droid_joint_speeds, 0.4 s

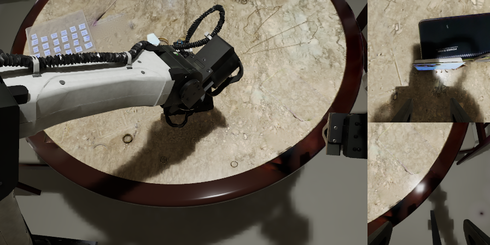R joints 14 63 44 -42 7 12, 262 -266 123, 48 -1 -88, 0 -100 1, 89. L joints -45 117 82 -38 -24 -53, 361 51 50, 47 11 -88, 22 -98 0, 45. Camera 42 -13 568, 44 11 -89, 10 -99 -7

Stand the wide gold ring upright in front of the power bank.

[0.00, 0.00, 0.00, 0.00, 0.00, 0.00, 0.04, 0.32, -0.10, 0.03, -0.46, 0.52, 0.37, 0.55]
